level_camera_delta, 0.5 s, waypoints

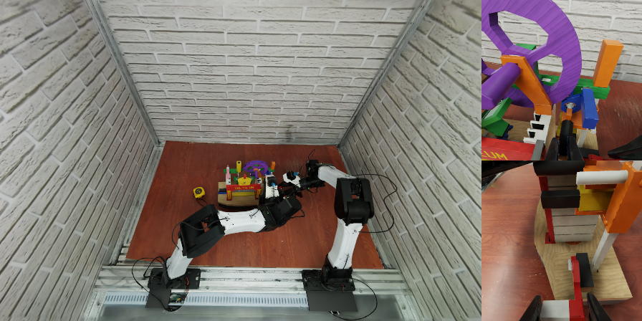R 208 820 469, -90 44 -4, -5 0 100, 41. L 124 730 443, -14 20 97, 99 -5 15, 8. Camera 915, 1 79 62, 100 -2 0

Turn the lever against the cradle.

R500501501499500500489 L503556503493505505499
